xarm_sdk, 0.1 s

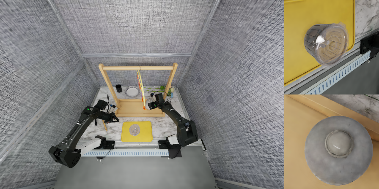R 356 -165 149, 56 31 -77, 47 -88 -1, 92. L 146 149 216, -1 -68 -73, -7 -73 68, 0. Camera -125 -58 892, 63 0 -77, -1 -100 -1
right.set_servo_cartesian([355.9, -165.3, 149.4, -179.0, -39.9, 27.4])
right.set_gripper_position(845)
left.set_servo_cartesian([146.2, 149.2, 216.3, 137.2, -2.7, -3.4])
left.set_gripper_position(0)

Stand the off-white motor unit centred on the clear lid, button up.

right.set_servo_cartesian([368.9, -162.6, 163.1, -180.5, -40.4, 24.6])
right.set_gripper_position(850)
left.set_servo_cartesian([146.0, 149.4, 216.1, 137.2, -2.7, -3.4])
left.set_gripper_position(4)
